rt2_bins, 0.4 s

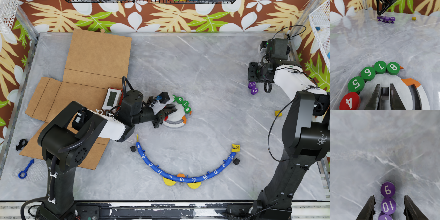R 518 -368 46, 51 -6 -86, -11 -99 1, 44. L 371 -38 37, 34 -88 -34, -93 -36 0, 11. Camera -4 -2 854, 41 -1 -91, -1 -100 0

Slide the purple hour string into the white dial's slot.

0 129 127 126 128 129 128 136 128 128 128 128 128 128 255
